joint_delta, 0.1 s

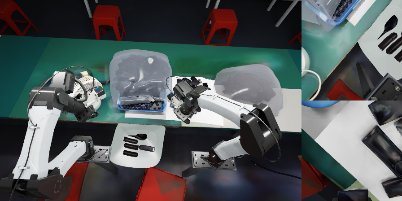R joints 37 85 52 -51 -1 -8, 208 -147 67, 8 8 -99, 71 -70 0, 27. L joints 1 49 62 -87 18 47, 137 260 212, 26 -31 -91, -75 -66 0, 41. Camera -154 9 842, 50 1 -87, 5 -100 2

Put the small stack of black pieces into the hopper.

R572528554520496519494 L500500500500500500501
